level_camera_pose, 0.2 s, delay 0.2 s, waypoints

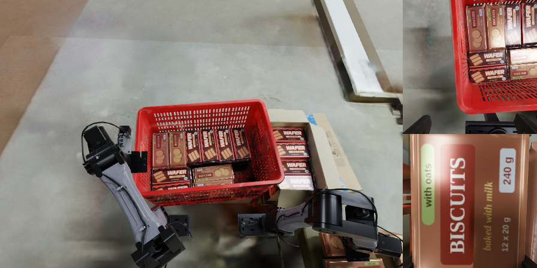R 563 950 44, 35 94 0, 5 -2 -100, 77. L -244 716 284, -1 93 37, 100 -1 3, 91. Camera 1480, 0 88 48, 100 0 0
R641738261535594500505498400077 L439679321499593537600499503091

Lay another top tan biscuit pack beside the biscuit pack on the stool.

R640741260533594497506495400072 L439679321500593536600499503092
